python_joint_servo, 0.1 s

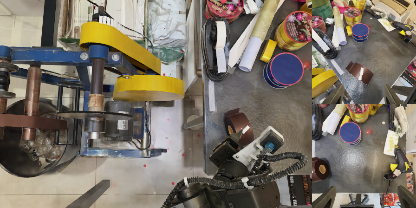R joints -12 77 98 -83 -5 -11, 278 -393 254, 48 -2 -88, 0 -100 2, 94. L joints -71 114 114 -40 -20 -20, 234 -152 214, 56 -57 -61, -68 -73 6, 59. Camera 240 62 831, 14 -1 -99, -1 -100 1
right.servo_j([-0.206, 1.340, 1.710, -1.449, -0.088, -0.194])
right.gripper.move(0.094)
left.servo_j([-1.238, 1.991, 1.981, -0.693, -0.346, -0.351])
left.gripper.move(0.059)

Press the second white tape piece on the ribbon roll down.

finish()
